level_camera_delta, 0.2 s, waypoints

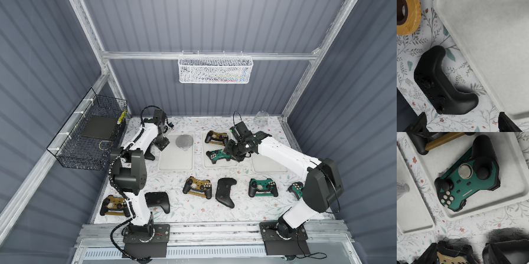R 155 720 451, -31 90 31, 81 42 -40, 51. L -228 741 535, -20 93 29, 78 34 -53, 72. Camera 867, 0 77 64, 100 0 0

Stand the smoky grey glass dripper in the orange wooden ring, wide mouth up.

R542519469491490491505 L517489496503518498495
